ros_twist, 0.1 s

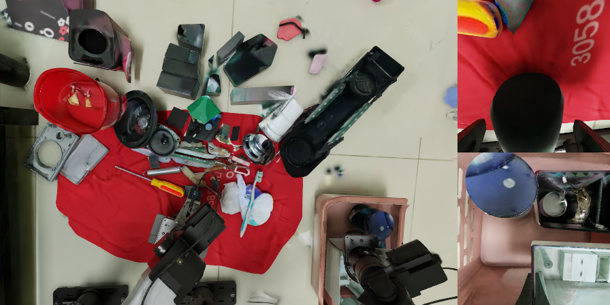R 190 -535 125, -10 -35 -93, -99 -4 12, 2. L 215 -103 63, -19 6 -98, -31 -95 0, 92. Camera 464 -167 693, -7 -9 -99, 1 -100 9

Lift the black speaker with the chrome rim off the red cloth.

right_twist: {linear: {x: -0.006, y: 0.002, z: -0.116}, angular: {x: 0.00, y: 0.00, z: 0.00}}
right_gripper: {position: 0.000}
left_twist: {linear: {x: -0.004, y: 0.003, z: -0.050}, angular: {x: 0.00, y: 0.00, z: 0.00}}
left_gripper: {position: 0.092}
